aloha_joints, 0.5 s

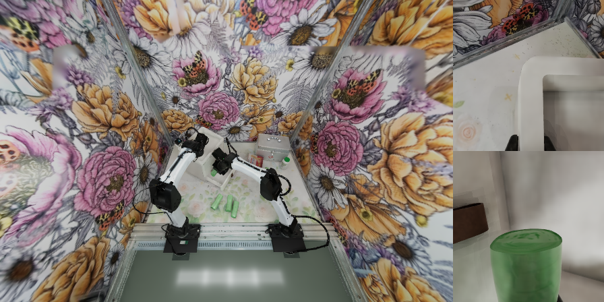R joints 49 130 117 -50 -3 84, 359 117 121, 27 38 -89, -50 -73 -46, 27. L joints -17 98 97 -69 -44 -71, 388 306 261, 44 59 -68, 85 -51 11, 17. Camera -128 55 901, 65 -1 -76, -1 -100 1
[-0.303, 1.708, 1.686, -1.206, -0.773, -1.239, 0.18, 0.847, 2.272, 2.050, -0.871, -0.055, 1.461, 0.28]

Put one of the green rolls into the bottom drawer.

[-0.303, 1.708, 1.686, -1.206, -0.773, -1.238, 0.03, 0.849, 2.356, 1.971, -0.699, -0.049, 1.454, 0.11]
